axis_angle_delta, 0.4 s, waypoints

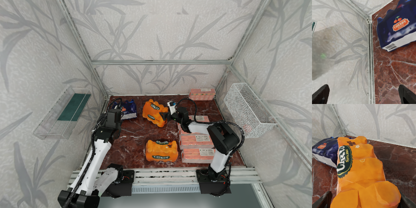R 424 -11 156, 68 67 -28, 63 -74 -24, 86. L 284 356 275, 70 49 -52, 1 -73 -69, 92. Camera -116 57 901, 64 0 -77, -1 -100 -1

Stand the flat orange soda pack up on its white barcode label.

right position: -1.6 0.5 -4.6; rotation: -0.71 -0.37 -0.59 24.2; gripper: 4.7
left position: 0.0 0.0 0.0; gripper: 9.3
